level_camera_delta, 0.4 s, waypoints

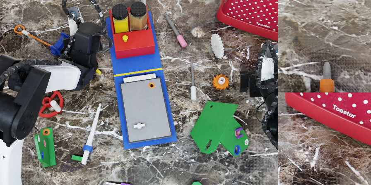R 329 790 379, 3 49 87, 98 -18 7, 95. L -184 836 520, -23 48 84, 96 -1 27, 14. Camera 853, -1 93 36, 100 1 0

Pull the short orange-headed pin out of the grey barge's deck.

R499489496492499500495 L499500501500500500512
